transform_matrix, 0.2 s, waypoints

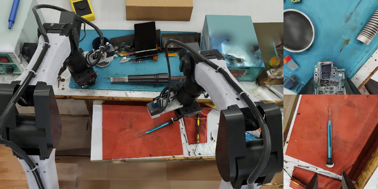R 322 -107 74, -14 27 -95, 91 42 -1, 33. L 447 162 78, 10 -17 -98, -87 -49 0, 45. Camera 6 -2 837, 45 -1 -89, 0 -100 1
right matrix: -0.391 0.910 -0.140 0.322 0.867 0.415 0.274 -0.107 0.308 -0.015 -0.951 0.074; gripper: 0.033
left matrix: 0.480 -0.872 0.097 0.447 -0.854 -0.490 -0.175 0.162 0.200 0.001 -0.980 0.078; gripper: 0.045

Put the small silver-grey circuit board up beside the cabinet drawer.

right matrix: -0.395 0.907 -0.143 0.323 0.864 0.420 0.277 -0.105 0.312 -0.014 -0.950 0.075; gripper: 0.032
left matrix: 0.481 -0.872 0.093 0.447 -0.854 -0.489 -0.178 0.163 0.200 0.006 -0.980 0.082; gripper: 0.066
